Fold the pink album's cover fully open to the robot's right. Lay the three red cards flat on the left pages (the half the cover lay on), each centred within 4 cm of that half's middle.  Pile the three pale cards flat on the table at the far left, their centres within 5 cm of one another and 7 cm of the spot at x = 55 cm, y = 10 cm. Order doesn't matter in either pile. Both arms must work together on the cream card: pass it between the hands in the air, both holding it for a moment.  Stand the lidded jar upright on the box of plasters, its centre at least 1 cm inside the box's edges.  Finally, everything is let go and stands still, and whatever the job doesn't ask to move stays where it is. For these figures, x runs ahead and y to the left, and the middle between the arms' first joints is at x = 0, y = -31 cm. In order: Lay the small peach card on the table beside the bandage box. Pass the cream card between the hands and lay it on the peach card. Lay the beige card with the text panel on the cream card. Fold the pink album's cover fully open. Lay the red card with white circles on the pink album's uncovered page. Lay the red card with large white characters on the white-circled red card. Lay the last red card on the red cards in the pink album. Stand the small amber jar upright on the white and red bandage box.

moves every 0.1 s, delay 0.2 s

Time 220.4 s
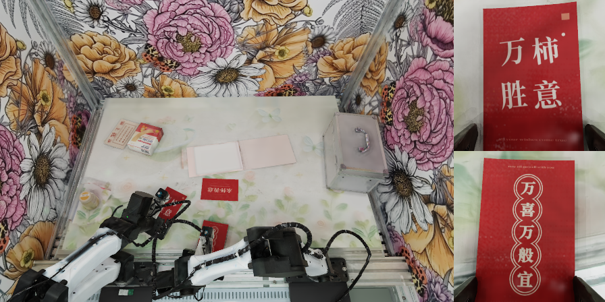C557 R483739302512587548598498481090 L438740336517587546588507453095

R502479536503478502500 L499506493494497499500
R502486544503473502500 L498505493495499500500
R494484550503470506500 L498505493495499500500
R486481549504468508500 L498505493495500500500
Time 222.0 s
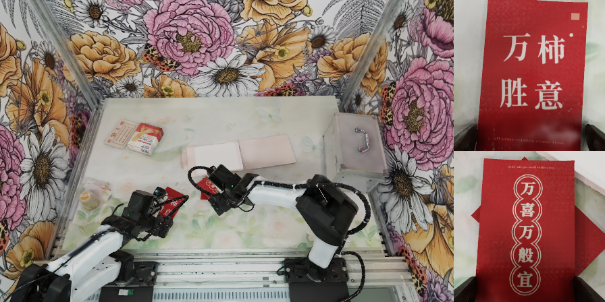C557 R496735351475592530578501563090 L438740335518589543592501460095

R486481548507464508500 L499503496
R489482545507464507500 L499503496
R491483543506464506500 L499503496
R493484542505465506500 L499503496
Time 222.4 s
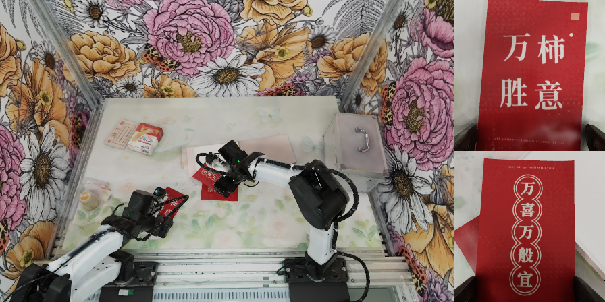C557 R496734367462591519554505584090 L438740335518589543592501460095

R495485542505465505500 L499503496
R498487540504465505500 L499503496
R499488536504466505500 L499503496
R499488521503474504500 L499503496
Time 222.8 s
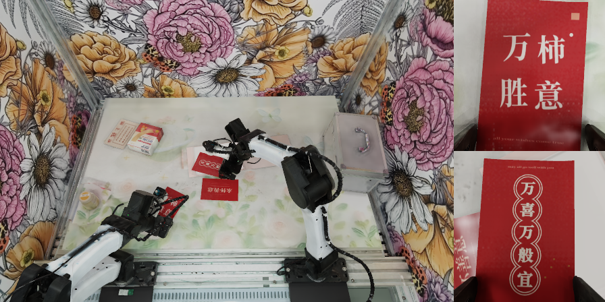C557 R496734383456589508528505596090 L438740335518589543592501460095

R499492515502477504500 L499503496
R499494512501479503500 L499503496
R497496518502481504500 L499503496
R498496514502484504500 L499503496
